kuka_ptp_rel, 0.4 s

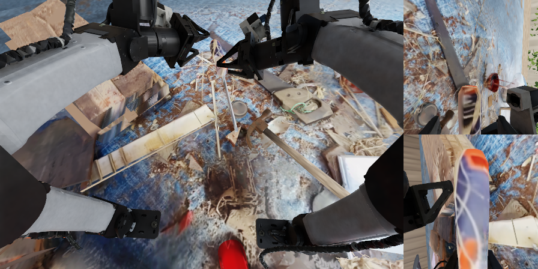R joints 10 104 81 -36 -54 24, 390 -23 200, 15 85 -50, 12 -52 -85, 25. L joints -13 96 72 -12 31 -57, 440 40 224, 57 -65 -50, 16 -51 84, 54. Camera 51 -4 567, 37 6 -93, 7 -100 -4

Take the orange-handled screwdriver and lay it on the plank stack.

R: PTP_REL {A1 -0.01, A2 -0.11, A3 -0.22, A4 0.39, A5 -0.27, A6 0.45}
R: GRIP(0.0)
L: PTP_REL {A1 -3.58, A2 3.04, A3 -0.21, A4 4.48, A5 -2.89, A6 -2.37}
L: GRIP(54.1)
